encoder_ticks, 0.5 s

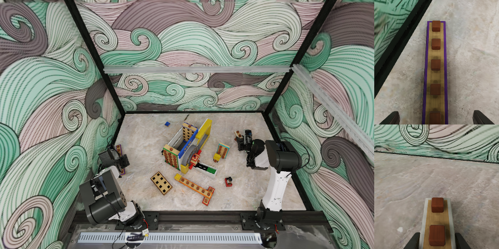R joints -6 122 39 66 -19 -5, 478 -295 38, 93 24 -27, 24 -97 0, 34. L joints 32 82 30 5 7 6, 302 475 47, 63 27 -73, 41 -91 1, 74. Camera -116 52 876, 65 1 -76, 0 -100 -1
1982,3434,2496,2799,1833,1987,34,2418,2982,2392,2103,2122,2117,74

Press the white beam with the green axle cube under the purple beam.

1982,3434,2496,2799,1833,1987,0,2417,2997,2391,2139,2123,2123,75
